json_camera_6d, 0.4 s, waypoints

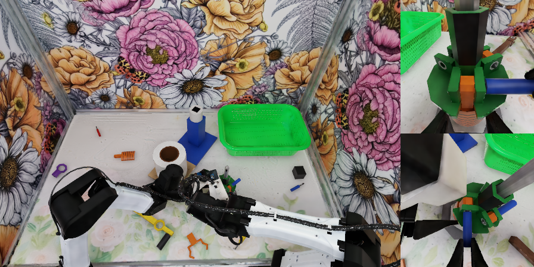R 69 210 785, 5 -8 100, 95 -30 -7, 10. L 50 204 861, 93 8 37, 19 74 -64, 43. Camera 876, 0 -65 -76
{"right": {"position": [0.069, 0.210, 0.785], "rotation": [-0.302, -0.951, -0.060, 0.952, -0.298, -0.068], "gripper": 0.010}, "left": {"position": [0.050, 0.204, 0.861], "rotation": [0.324, -0.664, -0.673, 0.191, 0.743, -0.641], "gripper": 0.043}}

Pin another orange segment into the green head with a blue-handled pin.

{"right": {"position": [0.073, 0.214, 0.789], "rotation": [-0.315, -0.948, -0.030, 0.947, -0.312, -0.078], "gripper": 0.000}, "left": {"position": [0.050, 0.204, 0.861], "rotation": [0.324, -0.665, -0.673, 0.191, 0.743, -0.641], "gripper": 0.003}}
